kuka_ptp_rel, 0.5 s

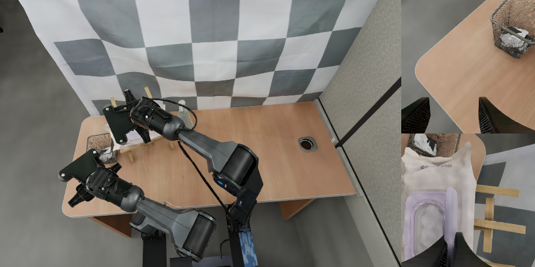R joints 53 95 -89 -11 54 -57, 284 179 265, 50 38 -78, 74 29 61, 2. L joints 58 38 -38 -1 59 16, 92 308 195, 31 48 -82, 72 -69 -13, 45. Camera -186 -31 913, 52 -1 -85, -6 -100 -3

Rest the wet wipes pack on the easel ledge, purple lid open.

R: PTP_REL {A1 0.42, A2 -0.84, A3 3.60, A4 -0.75, A5 -2.56, A6 1.23}
R: GRIP(0.0)
L: GRIP(44.1)
